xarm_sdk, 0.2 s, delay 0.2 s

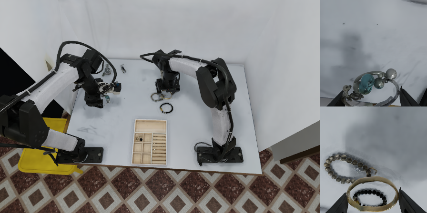R 302 -76 44, -5 7 -100, 21 -98 -8, 63. L 221 218 133, 0 -10 -99, -99 -12 1, 68. Camera -196 -45 872, 46 0 -89, 0 -100 0
right.set_servo_cartesian([302.4, -76.4, 44.5, -175.4, 2.1, 12.1])
right.set_gripper_position(586)
left.set_servo_cartesian([220.7, 218.2, 132.5, 179.5, -5.8, -83.0])
left.set_gripper_position(627)

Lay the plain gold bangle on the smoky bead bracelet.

right.set_servo_cartesian([311.5, -67.2, 70.2, -176.2, -0.7, 33.8])
right.set_gripper_position(531)
left.set_servo_cartesian([220.7, 218.4, 132.8, 179.5, -5.8, -82.9])
left.set_gripper_position(580)
